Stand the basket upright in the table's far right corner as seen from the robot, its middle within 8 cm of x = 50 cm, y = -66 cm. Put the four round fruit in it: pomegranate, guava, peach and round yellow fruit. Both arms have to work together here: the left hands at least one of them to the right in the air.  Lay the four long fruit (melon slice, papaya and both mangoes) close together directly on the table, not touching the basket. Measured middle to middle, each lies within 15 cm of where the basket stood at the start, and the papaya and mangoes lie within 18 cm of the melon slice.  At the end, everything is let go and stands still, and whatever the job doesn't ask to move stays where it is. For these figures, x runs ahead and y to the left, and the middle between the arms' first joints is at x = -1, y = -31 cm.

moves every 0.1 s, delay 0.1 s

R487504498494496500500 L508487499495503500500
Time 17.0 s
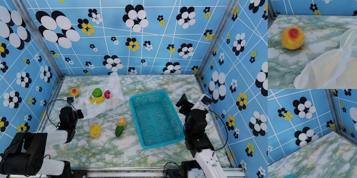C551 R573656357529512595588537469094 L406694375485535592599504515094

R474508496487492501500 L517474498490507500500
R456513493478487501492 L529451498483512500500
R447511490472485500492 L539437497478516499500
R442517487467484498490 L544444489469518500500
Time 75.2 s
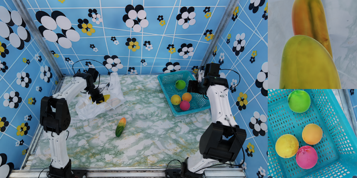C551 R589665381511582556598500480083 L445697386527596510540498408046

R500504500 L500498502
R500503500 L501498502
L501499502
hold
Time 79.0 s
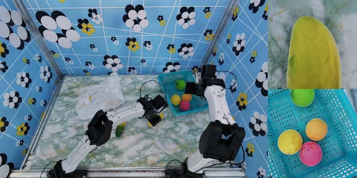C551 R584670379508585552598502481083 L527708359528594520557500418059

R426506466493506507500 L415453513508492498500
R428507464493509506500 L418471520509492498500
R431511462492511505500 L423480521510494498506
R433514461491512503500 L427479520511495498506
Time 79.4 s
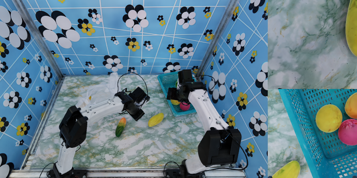C551 R557675371501589545598508483083 L498698362523594525567503426061

R435514462492513501495 L428475521513496498505
R436514463493513500495 L428472521514496498500
R438518465494513498500 L427474521513497499500
R439522467494514496500 L426477520512497501500
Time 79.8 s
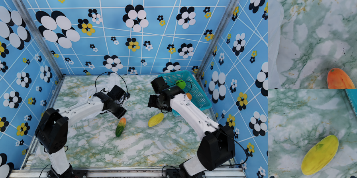C551 R530679360499592538598510480079 L471697367519592533575509434067

R439520469496513494500 L425479519511497502500
R437513472499513494500 L426481517510498503500
R436509475503513495500 L426482517510498504506
R437508475505512495500 L427482517510499504506
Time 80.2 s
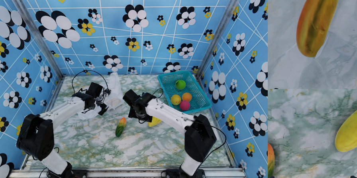C551 R505689349504595532597504477079 L442695373510591541581516444068

R440510475506511494495 L429483516509499504500
R442510476507510494495 L431482515508500504500
R456507481507509494500 L447482513508502504500
R471503486507508494500 L462483511507504503500
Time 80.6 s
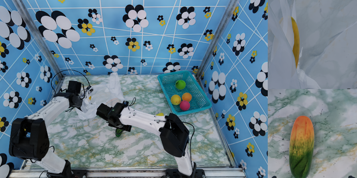C551 R479695339506594535596504473074 L415695378500589545586523454072

R493497494506508494500 L485484508506506501500
R505493500505506495500 L500485506505507500500
R512492503504505495500 L508485505505507499500
R512492504503503495500 L508485505505506499500
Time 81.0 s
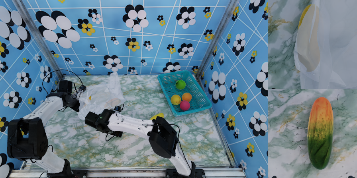C551 R471697336508592537595504469074 L406694379497588547585527454072

R512492503503502495500 L508485505505505498500
R511492503502502495500 L508486504504504498500
R509493503502502496500 L507486504504504498500
R506494502501501497500 L505487504504502499500
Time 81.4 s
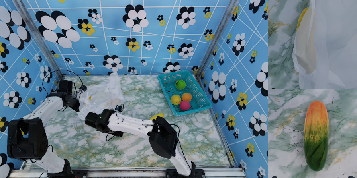C551 R473696336511592539595502468074 L407694379499588547584526452072

R505498501 L502488504503501499500
R503500501 L501491503
L500495502
hold
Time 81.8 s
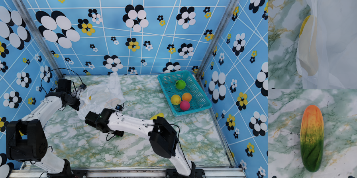C551 R474695336513591539594500467074 L408691380501586550583527452072

L500502498
L499502498
L499502498
L499502498
L500502498
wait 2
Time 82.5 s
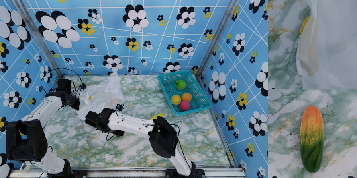C551 R474695337513591539594500467074 L408691380501586550583527452072

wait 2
R501511506 L501508507500493501500
R504523512500499500500 L502515513500486500500
R507540518 L500532524500484500500
R511553522500497499500 L498548534500484501500
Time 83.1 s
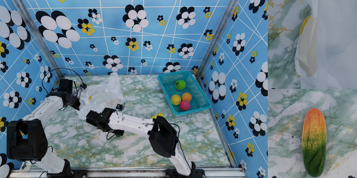C551 R475697339513591540594501466074 L409692381499587550586526456072

R507552521500497500500 L493552536501488501500
R502545519500497501500 L492546536503492501500
R496534515501497503500 L493531533506495501500
R497528511501497502500 L494523530506496501500
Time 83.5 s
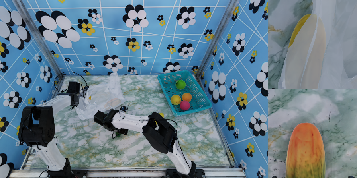C551 R479712346515591539594499466074 L409709388495589545589524462072

R499519505500497501500 L495513522506497501500
R500512502 L496508515504497502500
R501507499499498500460 L496505510503497502500
R502505497499498500460 L496506507502497501500
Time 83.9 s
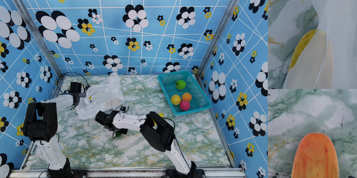C551 R477717348513590541595501467065 L409712393494587549590526464072

R503506496498498499460 L496507506501497501500
R504506496498499499473 L497507505
R504492496498499499476 L498507504
R504479496498499499476 L498504502
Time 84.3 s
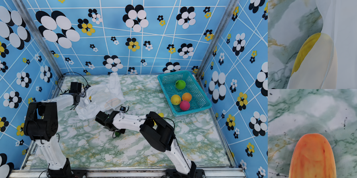C551 R477718349512590541595502468035 L408713394493587549590527466072

R508459498498501499476 L498501502501499501460
R510439501499503500490 L499499501501500500460
R522436509500508502490 L500500500500500500460
R534440515501513504490 L500501499500500500468
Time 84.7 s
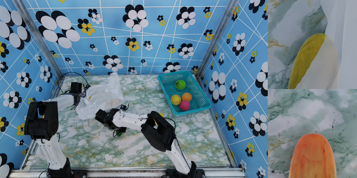C551 R480712349516591539595497467035 L408713395492586550590528467041

R539457514501514503490 L501501499499501500468
R534472511500513502490 L500501499499500500468
R519483502500508502490 L500488499
R509488497500504502490 L500476499
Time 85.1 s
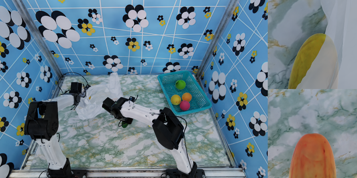C551 R490701355520591537590499455035 L408713395492586550590528467041

R502487494501502502490 L504456495499501500490
R499485495502501503490 L508441489
R499485496502501503490 L521443475499503500490
R499485496502501503490 L534451465499504499490
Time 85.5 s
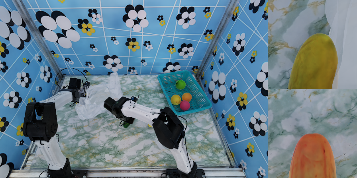C551 R492702355521591536589497454035 L408703395492586550590528467041

R499487496502501503490 L536472462497505499490
R499492497 L529490463495503500490
R499498498 L512502471494500500490
R500502499 L502505478495499501490
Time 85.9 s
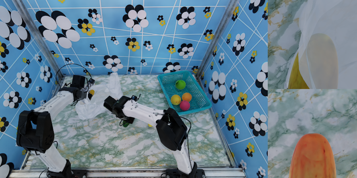C551 R492697354519591538588501453034 L420692389496585552588527462041

R500503500 L497501485497499501490
R500503500 L497498488
R500503500 L497497489
R500502500 L497497489
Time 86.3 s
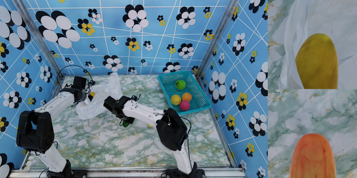C551 R492697354519591538588501453034 L420694387495587550588527462041

R499502500 L498497491
R499502501 L499498494
R499502501 L499500497
L499502498
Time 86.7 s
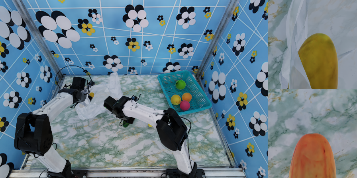C551 R492697354519591538588501453034 L420692385495587549588527462041

R499502501
R499502501
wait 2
R512502509499505500490
R525502517499510500490
R543502529499518500490
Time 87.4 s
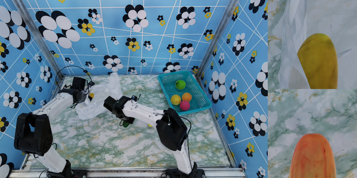C551 R492697354519591537588501452034 L420693384495587549588527462041

R560502538500524500490
R568502541499528499490
R568502540499528499490
R559512537499525499490
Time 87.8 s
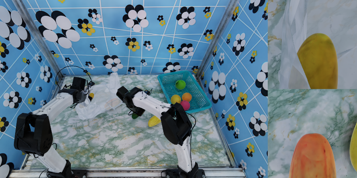C551 R510698367528591531573501432034 L420693384495587549588527462041

R550519536500522500490
R529533526501514500490
R510543519502508501490
R499540512503503501490
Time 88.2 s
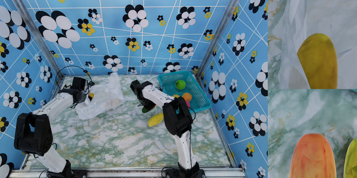C551 R526706377535591522557498418034 L420693384495587549588527462041

R497536506
R497521504
R498509505503501501490
R498503504
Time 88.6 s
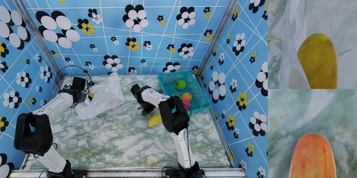C551 R526716379535591522556499417034 L420693384495587549588527462041

R500502501
R500502500500501500528
R501502499500501500528
R501502499500501500522 L516500492500502500490
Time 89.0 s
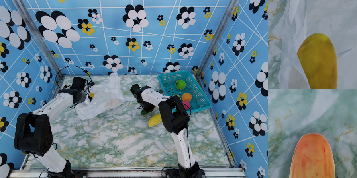C551 R525716380534591524556501417050 L420693384495587549588527462041

R501503499 L531501484499504499490
R498486497 L554501472499506499490
R495470495 L567498466500507499490
R494444492499499500500 L572498460499507499490
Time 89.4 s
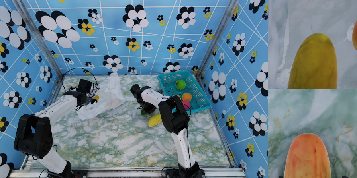C551 R525716379535591523555500416061 L431694379498588548585526455041

R494421493500498501500 L569500459498505500490
R521419494499491505500 L566503458498504501490
R549425493497485508500 L564504458498503501490
R571438493497478508500 L564503460499503501490
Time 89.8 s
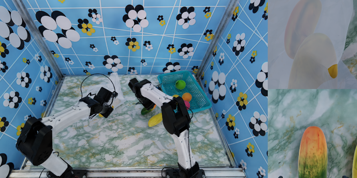C551 R524699378532592524559501419061 L458693365506587548579525444040

R581449498498474507500 L565503463499502502490
R574459502502469505500 L567503466500502502490
R565461505506464504500 L568505465500503502490
R562459509511461501500 L566505464501503503490
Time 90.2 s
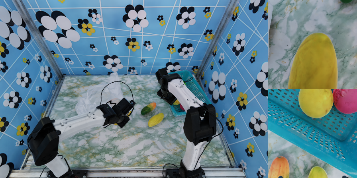C551 R553685376522594525570502429061 L483693352512587547572525436040

R562455511515460498500 L566505465501504503490
R562453513518461493500 L564510468502504503490
R561453514519461489500 L561517470502503503490
R547458514518465487500 L541537483502501504490
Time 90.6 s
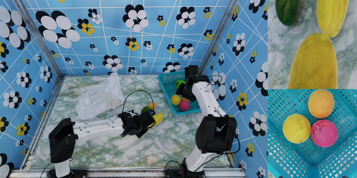C551 R578676377515592537587506451061 L508694339519586547566525429040

R535463514516470487500 L523553496501498504490
R515471512513478491500 L506554505501497504490
R503475511511484494500 L501547509502496502490
R498478509510489497500 L499530508502497501490
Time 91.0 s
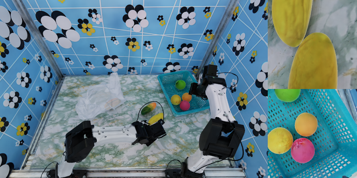C551 R591671378514587547596500471061 L517707334518587546563526427040

R498478508510493498500 L500517508502497500490
R498479507509494498500 L500510508502497501490
R498479506509495498500 L497510507502497502490
R499481505508497499500 L496510506501497503490
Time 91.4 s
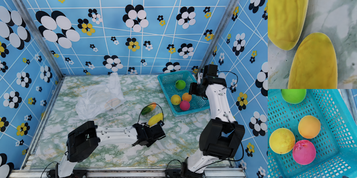C551 R590670379512586550597500477061 L518710334519586547563525427040

R499487504506498499500 L495511506501497503490
R500495503 L495510505501498503490
R501501502 L497506503
R501503500 L499501501
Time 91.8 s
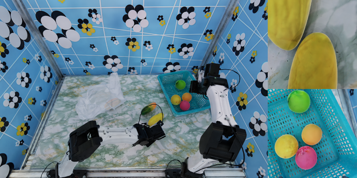C551 R590665381511582556598500480061 L517713336516586548564527429040

R501503499
R501503499
R501502500
hold
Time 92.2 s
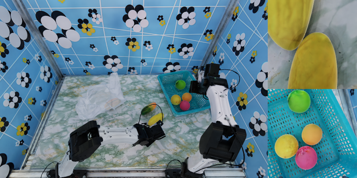C551 R590665381511582556598500480061 L516713336516586548565528429040

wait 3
L501500499499500500522
L501500500500500500522
L500500500500500500519
hold
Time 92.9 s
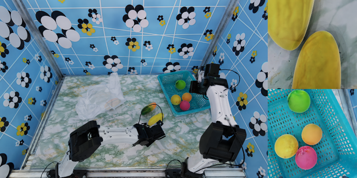C551 R590665381511582556598500480061 L516713336516586548565528429061

L499484495
L497468491
L489445490498500501500
L483423489497500501500
